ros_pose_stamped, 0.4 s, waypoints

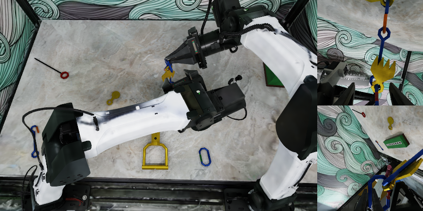R 359 -36 235, -14 92 -36, -54 -38 -75, 6. L 323 -57 196, 87 25 -43, -38 89 -26, 52. Camera -2 -18 698, 42 3 -91, 2 -100 -2
right_pose: {position: {x: 0.3586, y: -0.0363, z: 0.2352}, orientation: {x: -0.802, y: 0.193, z: 0.216, w: 0.523}}
right_gripper: {position: 0.0057}
left_pose: {position: {x: 0.3225, y: -0.0567, z: 0.1964}, orientation: {x: -0.235, y: 0.811, z: -0.003, w: 0.536}}
left_gripper: {position: 0.0520}

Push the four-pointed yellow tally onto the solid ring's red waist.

right_pose: {position: {x: 0.3607, y: -0.0402, z: 0.2414}, orientation: {x: -0.811, y: 0.189, z: 0.196, w: 0.518}}
right_gripper: {position: 0.0000}
left_pose: {position: {x: 0.3104, y: -0.0509, z: 0.1964}, orientation: {x: -0.226, y: 0.815, z: 0.014, w: 0.534}}
left_gripper: {position: 0.0517}
